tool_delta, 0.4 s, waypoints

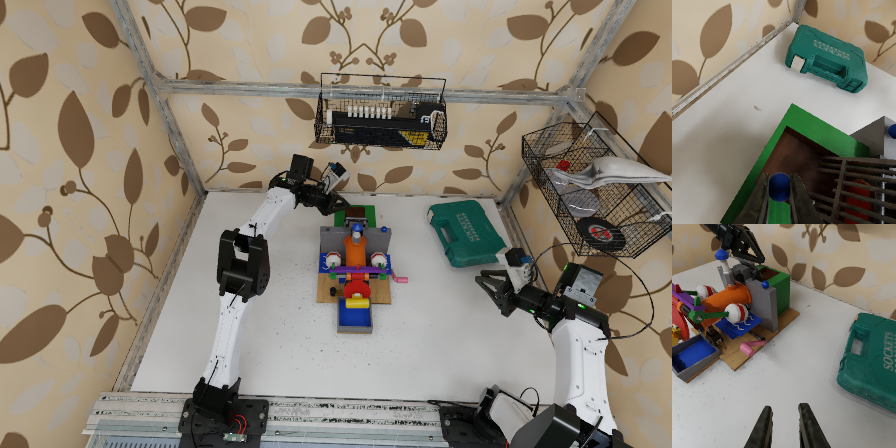R 358 663 389, -57 41 71, 78 0 62, 20. L 35 718 679, 81 53 25, 42 -24 -88, 16. Camera 879, 1 77 64, 100 -1 0

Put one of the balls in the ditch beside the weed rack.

R500500500499500500500 L500508522494506506484
